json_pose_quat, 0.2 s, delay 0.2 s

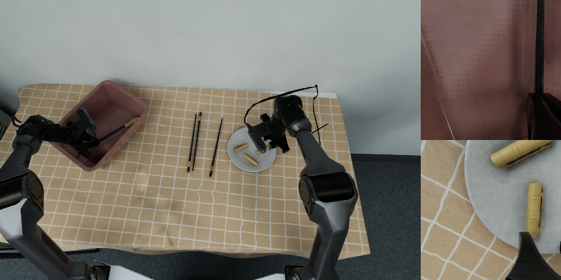R 423 -241 54, -4 0 -100, 90 43 -3, 31. L 433 372 30, 22 -33 -92, -81 -59 2, 5. Camera 66 -38 874, 41 0 -91, 0 -100 0
{"right": {"position": [0.423, -0.241, 0.054], "rotation": [0.018, -0.534, -0.845, 0.009], "gripper": 0.031}, "left": {"position": [0.433, 0.372, 0.030], "rotation": [0.098, 0.874, -0.443, 0.175], "gripper": 0.005}}

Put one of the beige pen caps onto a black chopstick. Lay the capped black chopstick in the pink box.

{"right": {"gripper": 0.030}, "left": {"position": [0.436, 0.371, 0.021], "rotation": [0.092, 0.872, -0.448, 0.177], "gripper": 0.020}}
